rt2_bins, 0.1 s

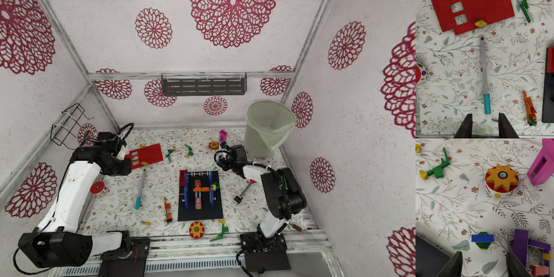R 408 -163 84, 64 36 -68, 49 -87 0, 48. L 269 301 233, 32 -1 -95, 0 -100 1, 26. Camera -116 -46 884, 65 -3 -76, -4 -100 0

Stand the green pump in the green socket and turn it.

0 129 129 126 128 128 128 128 128 128 128 128 128 128 186
